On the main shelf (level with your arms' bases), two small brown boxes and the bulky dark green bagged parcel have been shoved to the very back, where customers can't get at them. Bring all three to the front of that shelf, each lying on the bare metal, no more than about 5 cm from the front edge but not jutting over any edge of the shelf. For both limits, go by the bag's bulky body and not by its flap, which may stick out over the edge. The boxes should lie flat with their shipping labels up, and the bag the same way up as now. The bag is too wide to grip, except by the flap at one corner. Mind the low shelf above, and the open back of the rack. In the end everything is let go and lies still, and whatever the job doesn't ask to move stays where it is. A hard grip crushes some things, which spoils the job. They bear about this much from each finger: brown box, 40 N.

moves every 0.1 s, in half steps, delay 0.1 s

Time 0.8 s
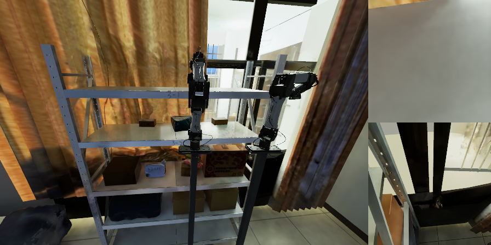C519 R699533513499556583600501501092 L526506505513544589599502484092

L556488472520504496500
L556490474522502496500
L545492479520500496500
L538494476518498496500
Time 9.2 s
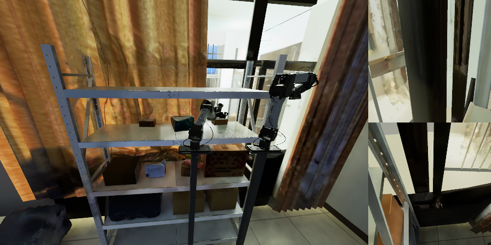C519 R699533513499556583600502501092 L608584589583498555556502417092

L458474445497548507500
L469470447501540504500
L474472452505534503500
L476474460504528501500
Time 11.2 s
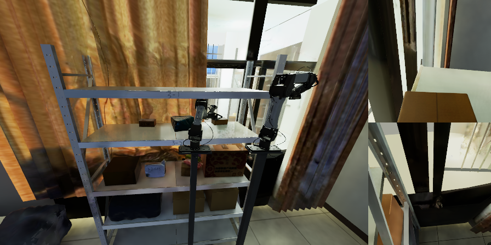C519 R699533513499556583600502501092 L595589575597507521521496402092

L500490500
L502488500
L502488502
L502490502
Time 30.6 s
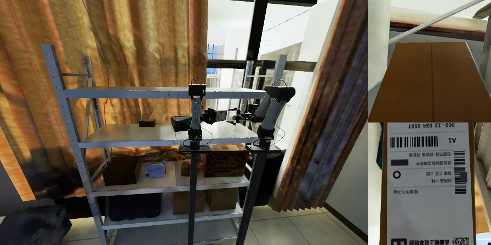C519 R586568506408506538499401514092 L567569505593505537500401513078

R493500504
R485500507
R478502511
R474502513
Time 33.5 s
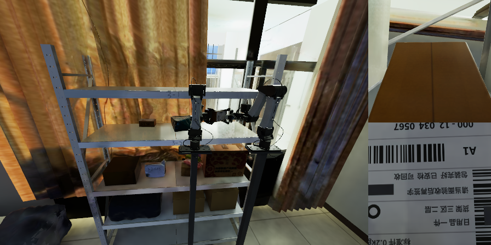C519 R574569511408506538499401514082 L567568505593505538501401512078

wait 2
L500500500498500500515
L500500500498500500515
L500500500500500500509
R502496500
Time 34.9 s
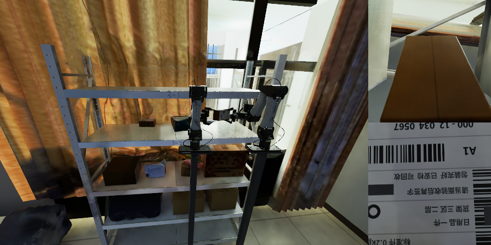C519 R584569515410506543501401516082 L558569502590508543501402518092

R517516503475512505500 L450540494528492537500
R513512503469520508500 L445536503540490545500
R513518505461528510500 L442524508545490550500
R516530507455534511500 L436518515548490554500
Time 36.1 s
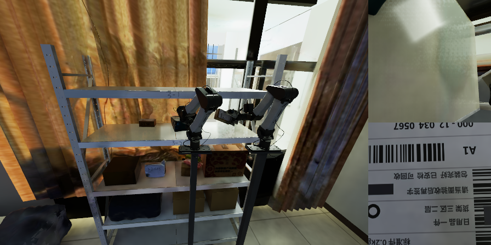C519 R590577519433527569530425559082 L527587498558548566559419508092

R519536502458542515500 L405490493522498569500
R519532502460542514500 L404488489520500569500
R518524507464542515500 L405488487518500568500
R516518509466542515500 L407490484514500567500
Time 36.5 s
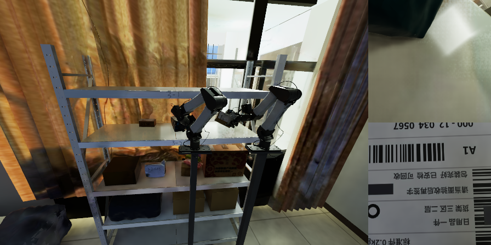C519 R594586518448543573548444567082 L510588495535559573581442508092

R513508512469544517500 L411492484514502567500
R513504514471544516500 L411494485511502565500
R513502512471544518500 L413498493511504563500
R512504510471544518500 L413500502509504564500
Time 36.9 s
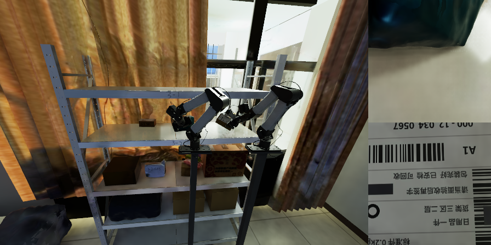C519 R596590517461557573565460565082 L496588492514562577595469508092

R507504507473544518500 L420508506508504560500
R507504505473544516500 L424518509505502554500
R507506503473546516500 L458522503499502533500
R507508503473546516500 L485522495495502513500
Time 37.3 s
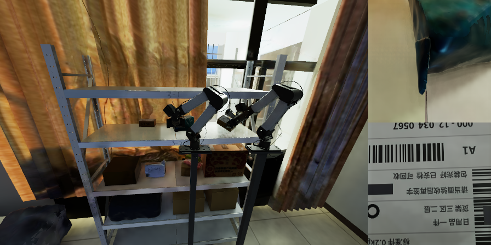C519 R598592516471566569578474557082 L483587495496559581600497507092

R507512496473548516500 L497514495497502505500
R509512492470548514500 L499510496
R509512482472548514500 L502510498
R508510478475548515500 L502508498
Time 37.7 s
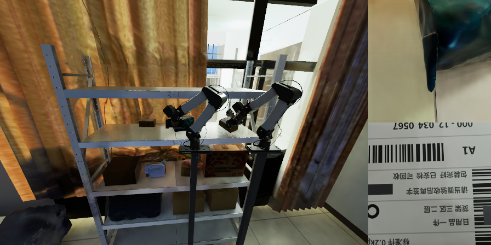C519 R600595513483577561590487541082 L482589494494559580600501507092

R509512472479548517500 L502506498
R509510472480544514500
R506506478486536513500
R502506489494528509500
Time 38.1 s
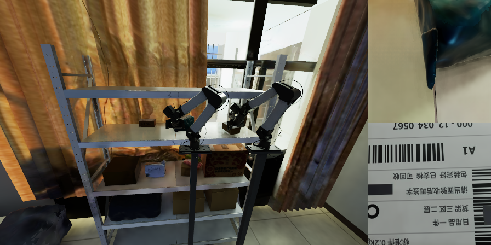C519 R603599506492585551598497521082 L482590494494560580600502506092

R497506496497520507500
R499510494496514503500
R501512494498510500500
R501518496498506498500
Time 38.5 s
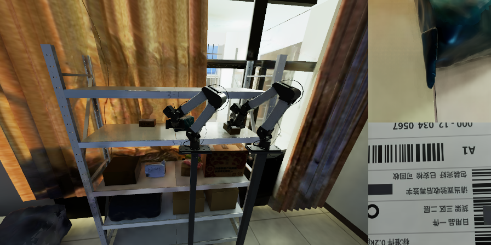C519 R603599505493586551599502511082 L482590494494560580600502506092

R501524496
R503530495
R504536491496498493500
R508534488494498493500
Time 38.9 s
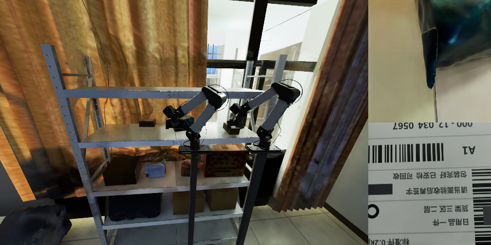C519 R602600506492585552600504508082 L482590494494560580600502506092

R508528488494498493500
R506524491496498493500
R506522491496498493500
R506522489494498493500
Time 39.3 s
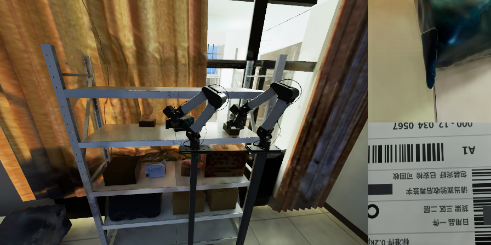C519 R602601506493585551600504508082 L482590494494560580600501506092

R506518491497498495500
R503510495
R502504498
hold
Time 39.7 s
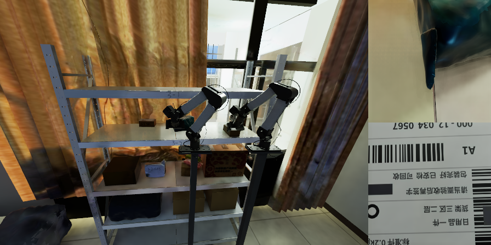C519 R603603504494586550600502508082 L482590494494560580600501506092

hold
hold
R502502498498500498514 L500500500500500500494
R502502498498500498510 L500500500500500500494
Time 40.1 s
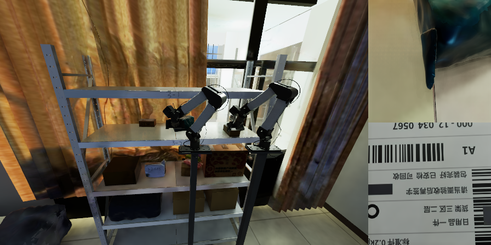C519 R603603504495586550600501508085 L482590494494560580600501506089

R500502500500500498506 L500500500500500500489
L500500500500500500489
L500500500500500500489
L500500500500500500489
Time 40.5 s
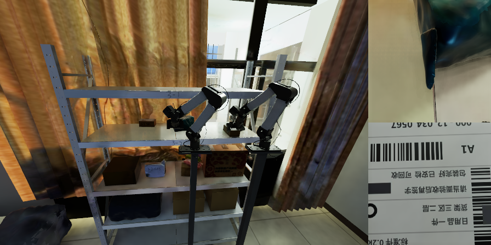C519 R603604504495586550600500508091 L482590494494560580600501506074

L500500500500500500489
L500500500500500500494
hold
hold
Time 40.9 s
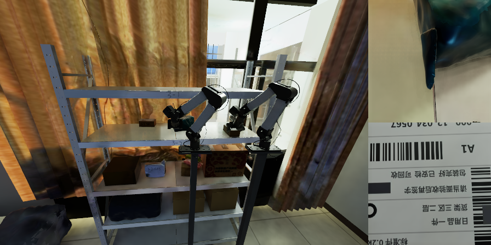C519 R603604504495586550600500508091 L482590494494560580600501506064

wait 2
R501482494507500503500 L497506513498502498500
R501464485515500503500 L493510524496504499500
R503438477529500504500 L492516540494506499500
R508426470538502505500 L487512554492506502500
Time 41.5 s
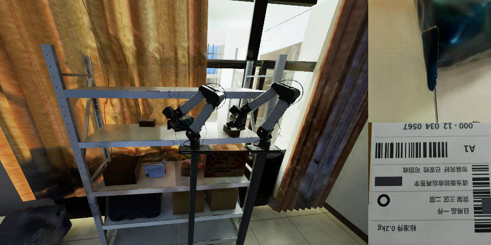C519 R602600503494584554599501511091 L482592495496560580600500504064

R510450480527506505500 L484502540492500502500
R513454483526510505500 L480498541493496504500
R516462476523510501500 L480496543495496505500
R513458475525508503500 L483500546495496505500
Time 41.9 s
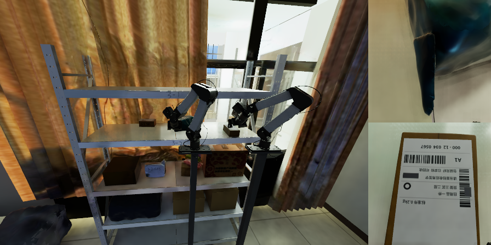C519 R601591499491574566599501513091 L482595501500563577600499501064

R514470489519510504500 L484496532497494505500
R516480489515512503500 L484494530497494505500
R515486485513510502500 L484492530497494505500
R511484483513508503500 L484492532497496505500
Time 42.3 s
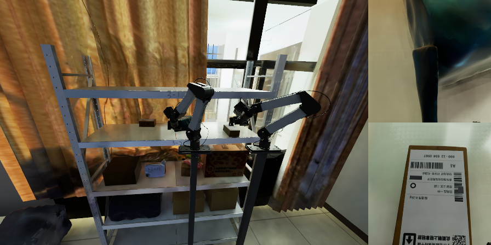C519 R601585496490567573599500513091 L482597505500565576600499501064

R512484489513508503500 L484490530499496504500
R513488491511510502500 L483488528499496504500
R512490489509508502500 L485488528499496504500
R510488490509508504500 L487488527499496506500
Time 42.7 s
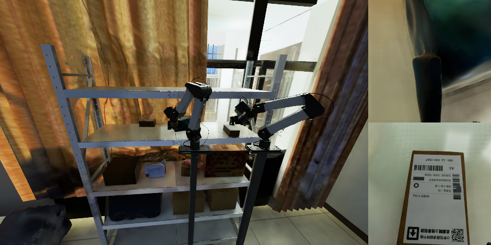C519 R601582493490563577599500513091 L481598507500566575600498501064

R509486492509508504500 L487490527499496506500
R509490496507508505500 L486488523499496506500
R508492500507508505500 L486486519499496506500
R507494503505506505500 L486484519501496506500
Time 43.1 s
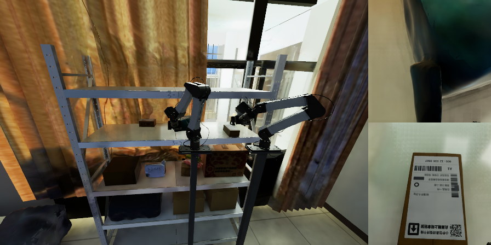C519 R602580492490560579599500512091 L482599509500567574600498502064

R506496501503506504500 L485484517501498506500
R506498501503506504500 L487484517
R506498501 L487484517501498506500
R504498501 L490488512
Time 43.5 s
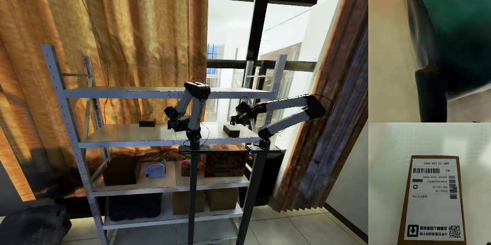C519 R602580492491559580599501510091 L481598510499567575600500502064

L495496505
R502502500
R502504500
hold
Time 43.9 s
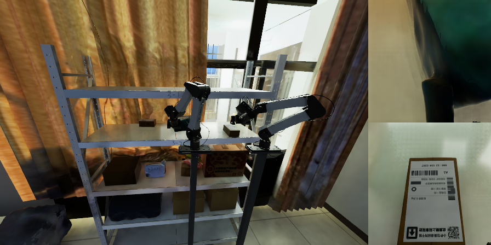C519 R602579492492558581600502509091 L480597511497567575600501503064

R502504498
hold
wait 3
L500500500500500500494
L500500500500500500494
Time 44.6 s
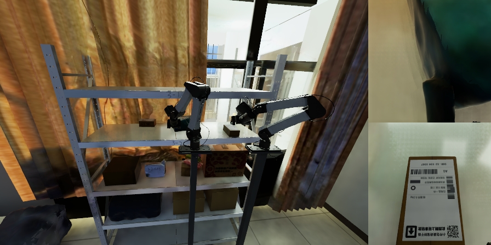C519 R603580492492558581600502509091 L479597511497567575600501503062

L502500500500500500489
L500500500500500500489
L500500500500500500489
L500500500500500500489
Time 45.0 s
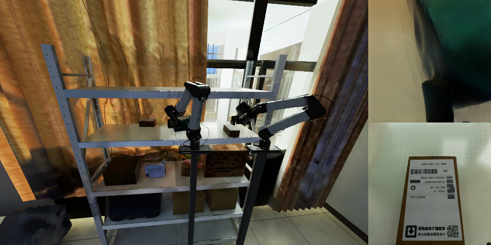C519 R603580492492558581600502509091 L480597511497567575600501503047

L500500500500500500489
L500500500500500500489
L500500500500500500489
L500500500500500500489
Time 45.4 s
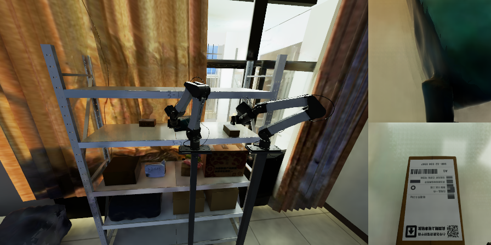C519 R603580492492558581600502509091 L480597511497567575600501503030

L500500500500500500489
L500500500500500500489
L500500500500500500490
L498500498500500500492
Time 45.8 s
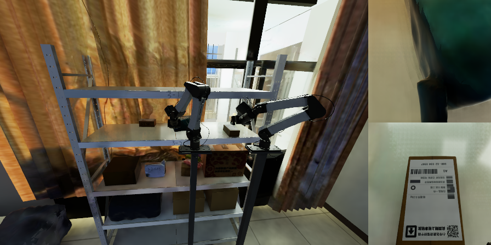C519 R603580492492558581600502509091 L480597511497567575600501503015

L498500498500500500495
L498500500500500500495
L497500486500502500504
L496500470
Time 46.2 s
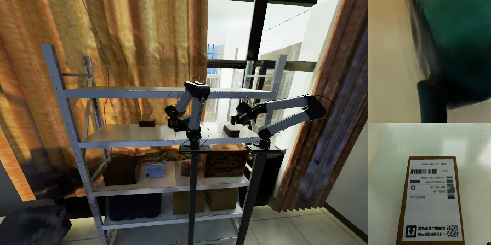C519 R603580492492558581600502509091 L480597511497567575600501503014

L496500450500506500500
L497502433500508500500
L501502426502510502500
L508502427504512501500
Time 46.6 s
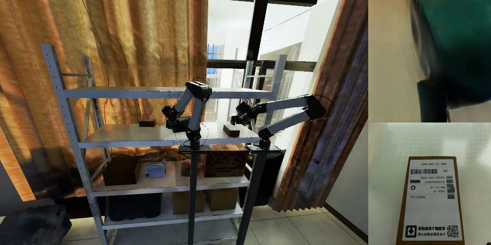C519 R603580492492558581600502509091 L477597504497569573600502502014

L511502426504514501500
L514502430506516501500
L517500456508516500500
L517498462509516502500
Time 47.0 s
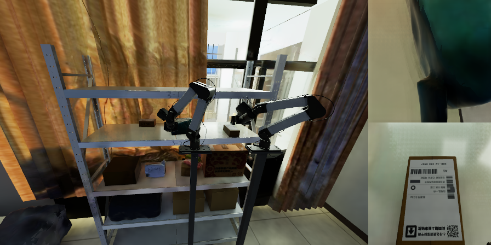C519 R603580492492558581600502509091 L475597492499570572600502500014

L515498462508514500500
L512498461506514501500
L512498477507510503500
L509496484509510502500
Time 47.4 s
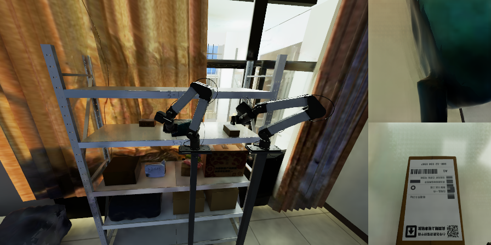C519 R603580492492558581600502509091 L476598485502570572600502496014

L509498482508508500500
L507498482506508501500
L507498484506508501500
L507496484506506501500
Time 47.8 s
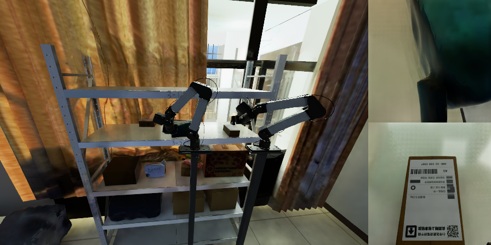C519 R603580492492558581600502509091 L476598482503569572600502494014

L505496485506506501500
L505498485506506501500
L504496491506506501500
L505496497506504501500
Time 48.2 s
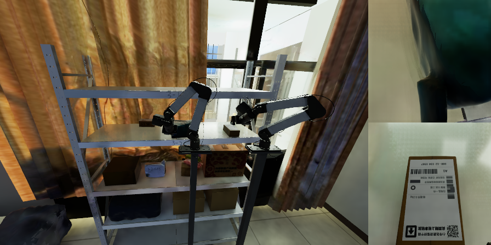C519 R603580492492558581600502509091 L476598479504569572600502492014

L506496499506502499500
L506496501506502499500
L506496501506502499500
L507496503506502499500
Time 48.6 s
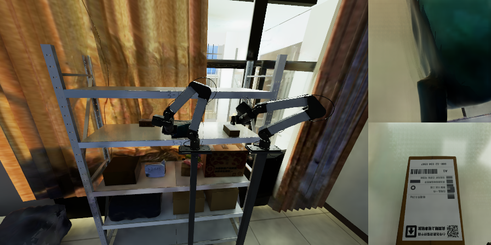C519 R603580492492558581600502509091 L476598479504569572600502492014

L505496503506502499500
L505496503506502499500
L505498503
L505496505
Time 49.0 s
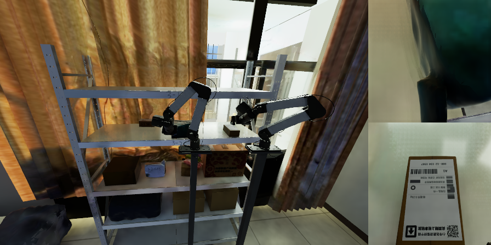C519 R603580492492558581600502509091 L476598478505569572600502491014

L505498505
L505498505
L505498503
L505498503
L505498503504500499540
L505498503504500499540
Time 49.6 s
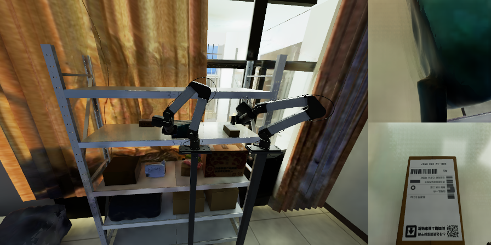C519 R603580492492558581600502509091 L476597479505568573600502491023

L502504500498500500540
L500510492492498500540
L500512492492498500529
L498510492492498502510
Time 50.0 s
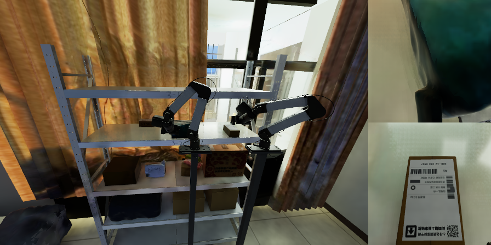C519 R603580492492558581600502509091 L477596480506564576600502491091

L498510492492498502500
L496506493492498502500
L497504495
L496486493
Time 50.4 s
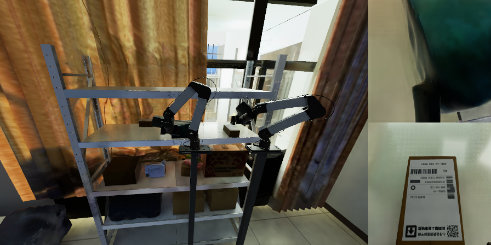C519 R603580492492558581600502509091 L477597479506567574600502491092

L498470490
L483442485
L458420484504498511500
L429422492510494518500
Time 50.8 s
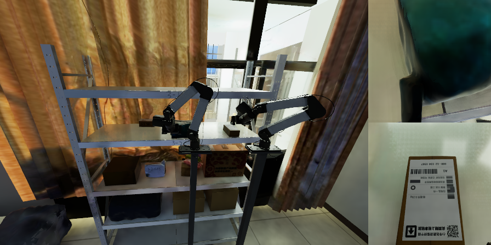C519 R603580492492558581600502509091 L479593477509568573600495492092

L413434502515492522500
L410440508517488515500
L435454509516492507500
L429460512518490507500
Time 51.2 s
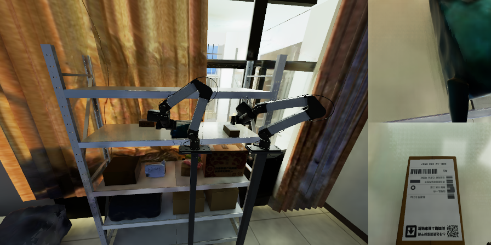C519 R603580492492558581600502509091 L467584476500566575600503497092

L416466517520488508500
L402464520522484506500
L429468514518488500500
L429474514518488500500
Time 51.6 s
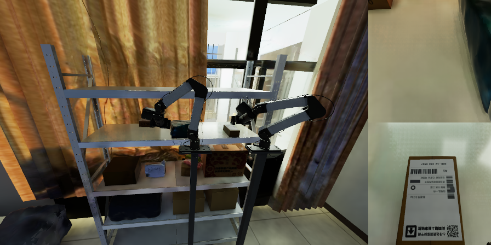C519 R603580492492558581600502509091 L457582478493562578600508502092

L418478517519486504500
L404480520521486504500
L432482516518488498500
L432486518520490498500
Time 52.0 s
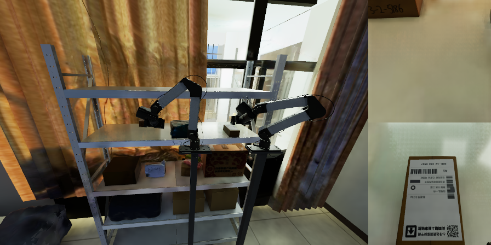C519 R603580492492558581600502509091 L444582480485556581599512510092

L422488520521490502500
L411494522523488501500
L437492519518492496500
L437494519517492494500
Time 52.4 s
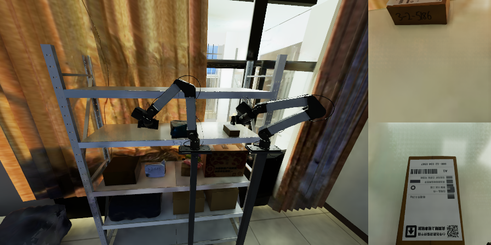C519 R603580492492558581600502509091 L431583482477549584597514518092

L423492522520492500500
L411498522521490502500
L439500521518494496500
L441502522517494494500
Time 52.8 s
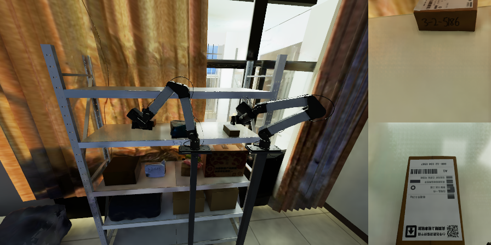C519 R603580492492558581600502509091 L419584483470542585595516526092

L428500527520494500500
L414504530523492501500
L442508524517494494500
L444510524517494492500
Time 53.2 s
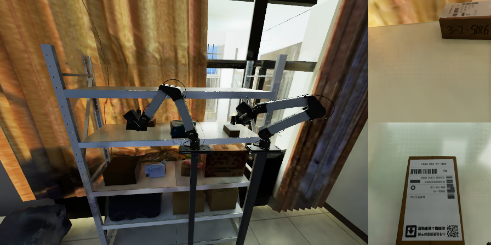C519 R603580492492558581600502509091 L408586485463534587593518532092

L428506527518492500500
L412510528521490502500
L439516523515492495500
L437520523517490494500
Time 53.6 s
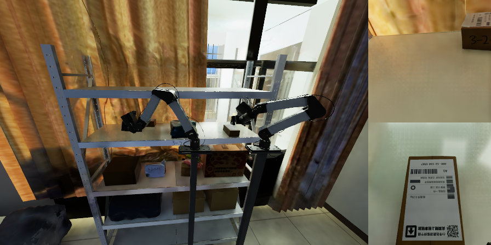C519 R603580492492558581600502509091 L398587488459525588591519537092

L424512526519486502500
L410520531521484502500
L433524524517486494500
L434520528518484496500
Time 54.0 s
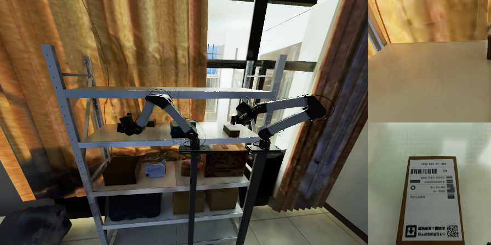C519 R603580492492558581600502509091 L387589491453516587588520544092

L423510534521480504500
L414510540524478505500
L421512551526474499500
L426504556526470499500
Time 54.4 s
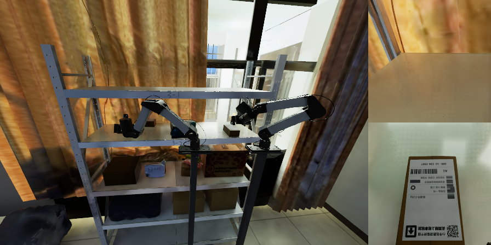C519 R603580492492558581600502509091 L377590497446504584583519552092

L432492557525470501500
L441478561523468501500
L450472563522466500500
L454466566521464502500
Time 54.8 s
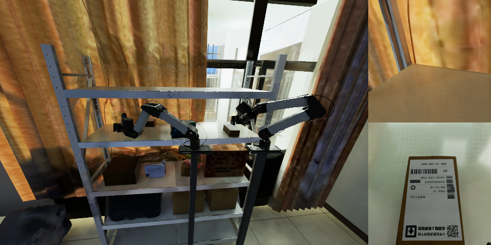C519 R603580492492558581600502509091 L368588508437495577576514563092

L465478546516470501500
L470484543514470499500
L473486546513468495500
L473478557514464497500
